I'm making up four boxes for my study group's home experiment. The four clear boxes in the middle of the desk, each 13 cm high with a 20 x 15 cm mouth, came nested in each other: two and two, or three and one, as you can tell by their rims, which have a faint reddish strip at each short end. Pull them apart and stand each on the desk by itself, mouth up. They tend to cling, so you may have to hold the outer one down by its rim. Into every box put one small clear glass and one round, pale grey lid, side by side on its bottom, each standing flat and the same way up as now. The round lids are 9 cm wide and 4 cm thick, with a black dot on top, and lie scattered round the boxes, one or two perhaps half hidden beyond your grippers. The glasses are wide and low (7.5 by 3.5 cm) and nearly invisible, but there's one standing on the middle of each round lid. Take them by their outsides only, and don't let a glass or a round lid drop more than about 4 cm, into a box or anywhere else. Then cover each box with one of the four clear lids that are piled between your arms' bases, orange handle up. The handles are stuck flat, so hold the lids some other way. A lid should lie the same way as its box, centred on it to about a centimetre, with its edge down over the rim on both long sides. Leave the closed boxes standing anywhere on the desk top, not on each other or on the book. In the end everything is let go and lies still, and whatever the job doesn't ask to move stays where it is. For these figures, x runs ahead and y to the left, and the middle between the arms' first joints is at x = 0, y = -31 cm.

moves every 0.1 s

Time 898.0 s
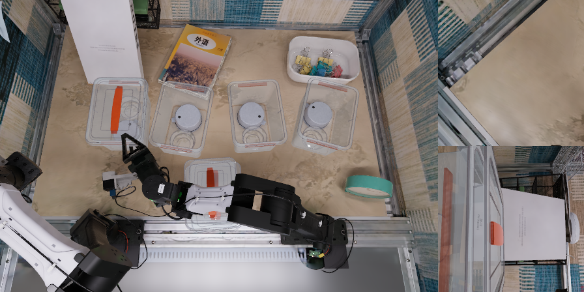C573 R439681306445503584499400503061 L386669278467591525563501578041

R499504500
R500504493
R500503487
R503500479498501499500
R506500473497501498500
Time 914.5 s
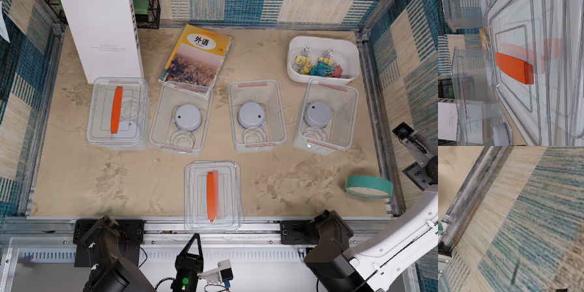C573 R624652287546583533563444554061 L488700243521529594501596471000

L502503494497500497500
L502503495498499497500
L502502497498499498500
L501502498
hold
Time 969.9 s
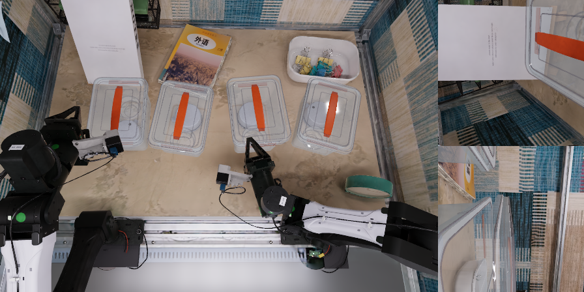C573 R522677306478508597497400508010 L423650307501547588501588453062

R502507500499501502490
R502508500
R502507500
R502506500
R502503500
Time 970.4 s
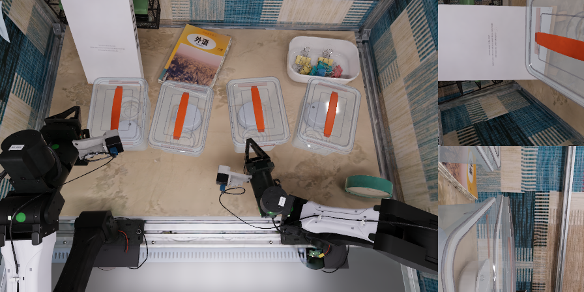C573 R522678306478508597497400508010 L423650307501547588501588453062

R502502500
R502503500
R502503500
R501502500
hold
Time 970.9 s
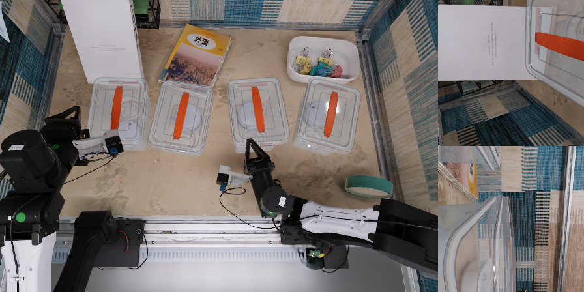C573 R522679306478509597499400508010 L423650307501547588501588453062

hold
hold
R501500500500501499540
R500500500500501499540
R500500501500501499540
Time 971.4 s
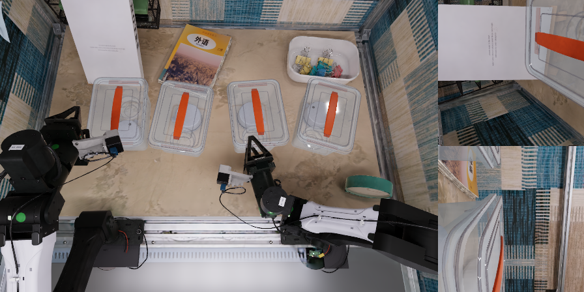C573 R522679306479509597499400508051 L423650307501547588501588453062

R500500501500500499531
R499500501500500499525
R499500500500499499510
hold
hold
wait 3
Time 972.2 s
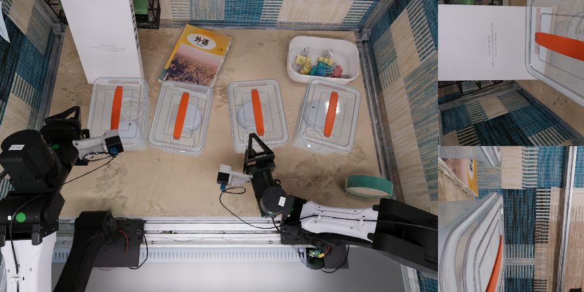C573 R523679306479509597498400508078 L423650307501547588501588453062

hold
hold
hold
hold
R500501500
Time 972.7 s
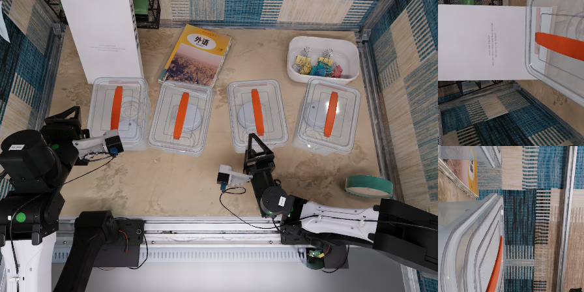C573 R522679306479509597498400508078 L423650307501547588501588453062

R500502500
R501503496
R502504492500501500500
R503504485
R505505478
R508501483
R511498491499503499500
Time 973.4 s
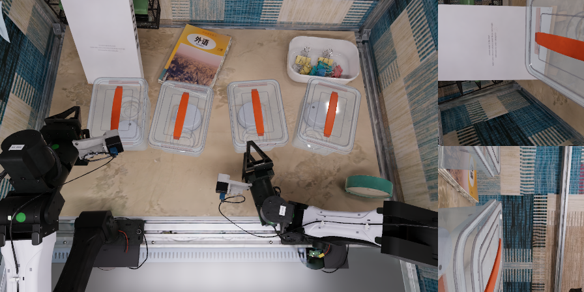C573 R521678301476508597498400507078 L423650307501547588501588453062

R512493499499504499500
R509490500499502498500
R504493505
R501496510499501499500
R498502512
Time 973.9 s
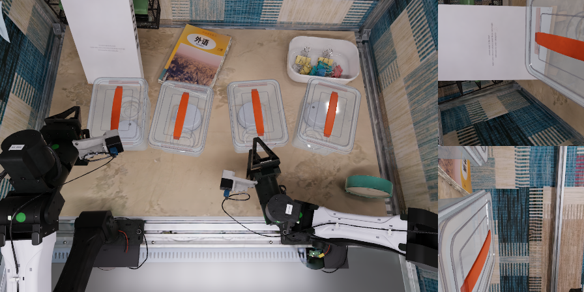C573 R524674302479508597499400508078 L423650307501547588501588453062

R497503512
R495502508
R495499506500499501500
R497498496500500501500
R499497487
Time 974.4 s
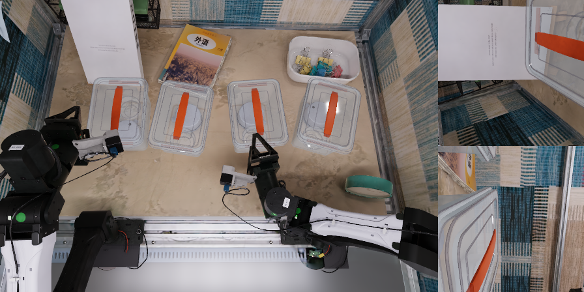C573 R524676304479510597496400509078 L423650307501547588501588453062

R504498480500501501500
R508500476499502500500
R517503483496504498500
R522507491493506496500
R527507500491507495500
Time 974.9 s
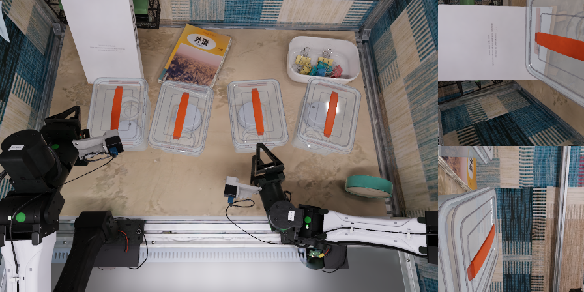C573 R527673297478511597499401511078 L423650307501547588501588453062

R527506504489506494500
R532508508487505493500
R535510509485504491500
R538511509482503491500
R539510509480501491500
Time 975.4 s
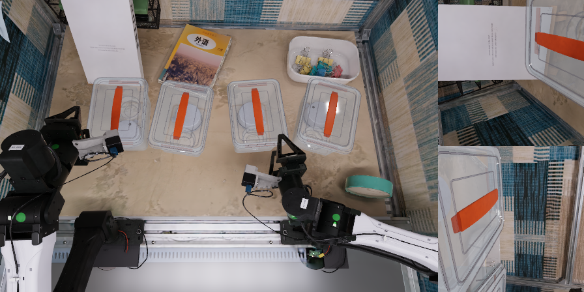C573 R541670302487525596499403525078 L423650307501547588501588453062

R530512506482500492500
R527512507481498493500
R525511509481497493500
R520508508485497495500
R516505501487495496500
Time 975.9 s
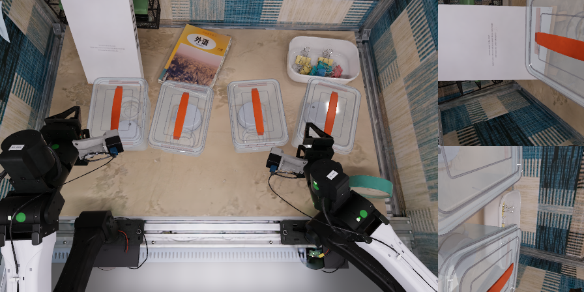C573 R557670307499543590498410543078 L423650307501547588501588453062

R511507495488492497500
R515505495489494497500
R515502495492496498500
R504502495494494499500
R500505496496494499500
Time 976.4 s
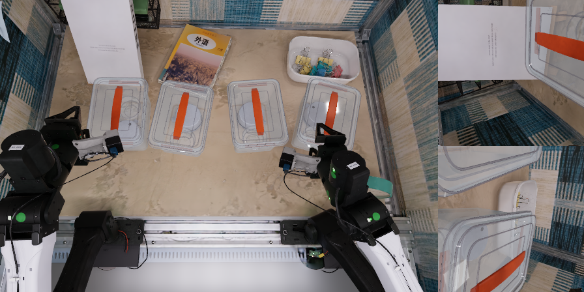C573 R565672307499552585496415552078 L423650307501547588501588453062

R501507498497496500500
R503507499
R504508500
R503511500498498499500
R503513501497498499500
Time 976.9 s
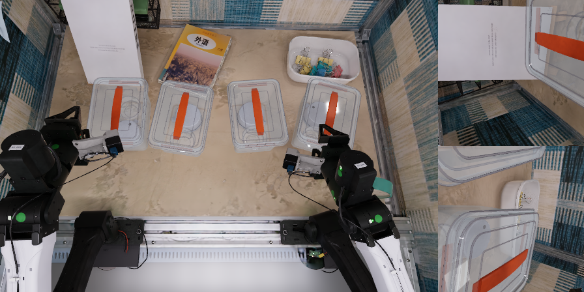C573 R567672306499553585496415553078 L423650307501547588501588453062

R503513502
R501510502
R498508501
R496506501
R496506501
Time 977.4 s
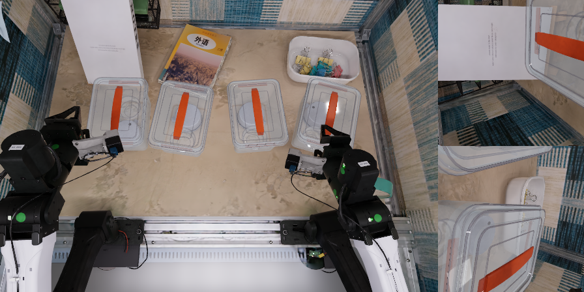C573 R569674306499554584496416554078 L423650307501547588501588453062

R497506501
R497506501
R498504501
R498501501
R498500501
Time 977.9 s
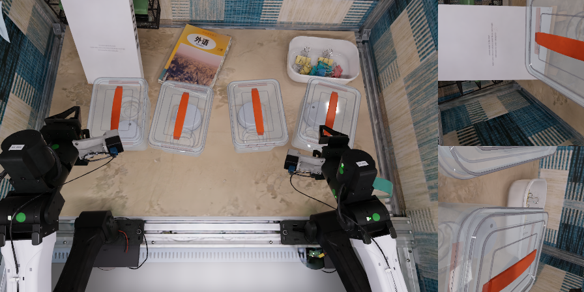C573 R569675307499555584495416555078 L423650307501547588501588453062

hold
hold
hold
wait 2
R501501506
R502501511501501500500
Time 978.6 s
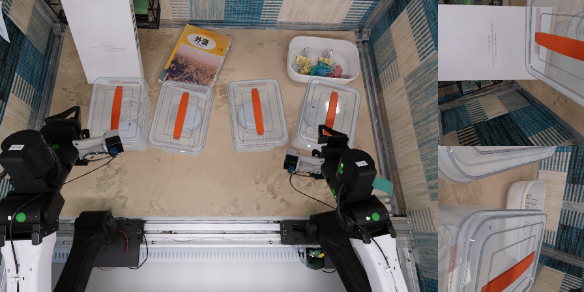C573 R568675307498554584495416554078 L423650307501547588501588453062

R503502514
R504501515
R504499514
R503497513
R502497512
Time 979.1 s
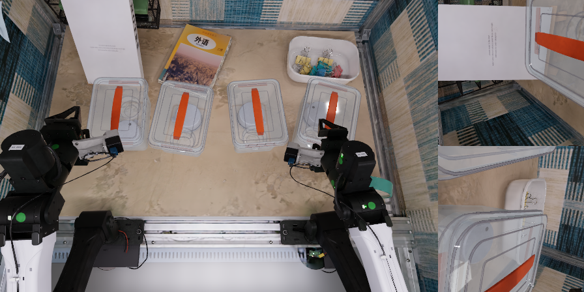C573 R569677312499555584495416555078 L423650307501547588501588453062

R503497512
R502497507500500500500
R501496502
R499492492
R497490485
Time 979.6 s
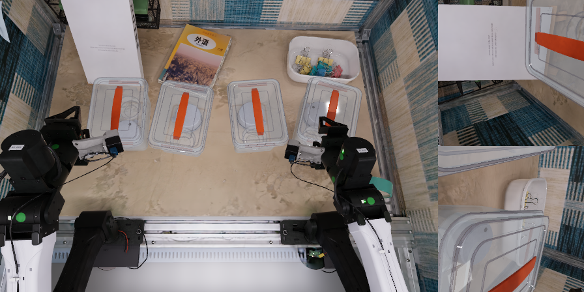C573 R569677313498555584495416555078 L423650307501547588501588453062

R498477484
R501465486
R503454490498503500500
R502450491498503500500
R503471492496503500500
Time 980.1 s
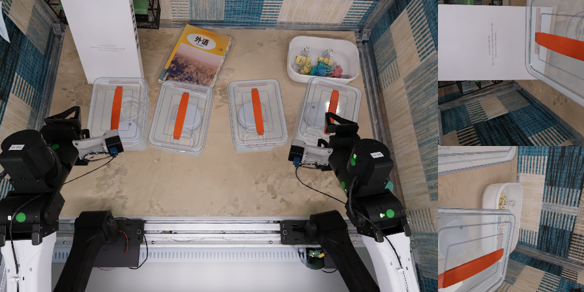C573 R567659310496550586494414550078 L423650307501547588501588453062

R504491493495503500500
R506506494494503499500
R505506495495503499500
R505503497497503500500
R504502498498503500500
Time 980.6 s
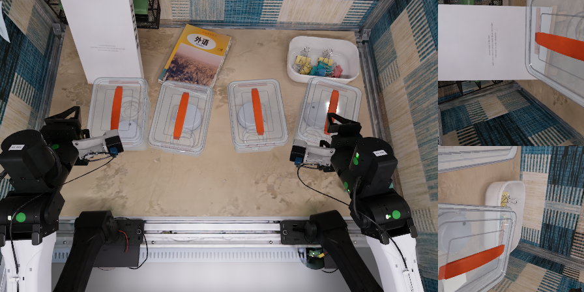C573 R568659308497554584494416553078 L423650307501547588501588453062

R503500499
R503498499
R501497500
R501496500
R500497501
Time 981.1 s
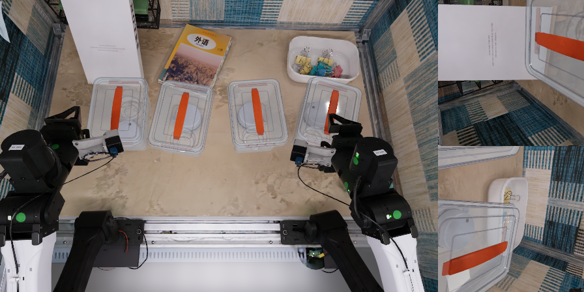C573 R568659308498555584496416554078 L423650307501547588501588453062

hold
hold
hold
hold
hold
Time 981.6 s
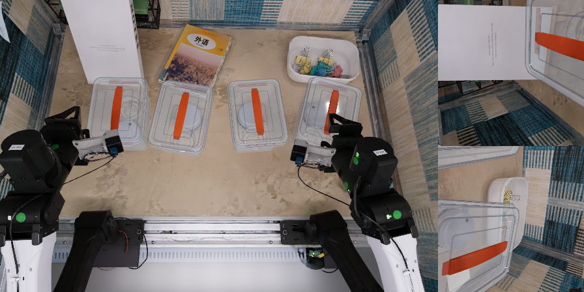C573 R568659308499555584496416554078 L423650307501547588501588453062

hold
hold
hold
hold
hold
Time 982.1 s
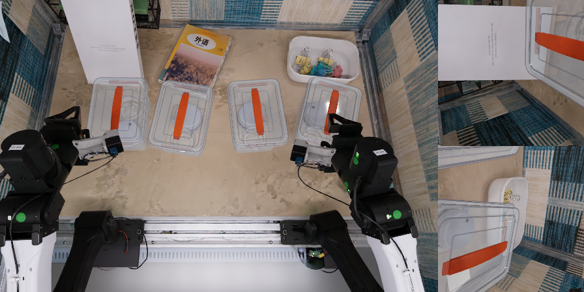C573 R568659308499555584496416555078 L423650307501547588501588453062

hold
hold
hold
hold
hold
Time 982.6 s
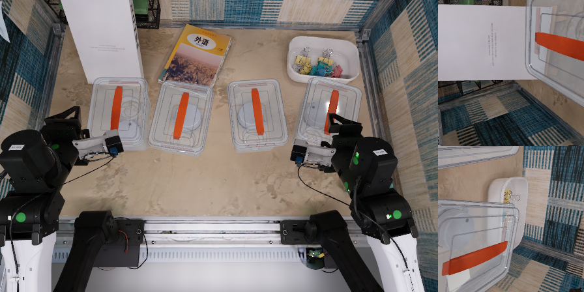C573 R568659308499555584496416555078 L423650307501547588501588453062

done
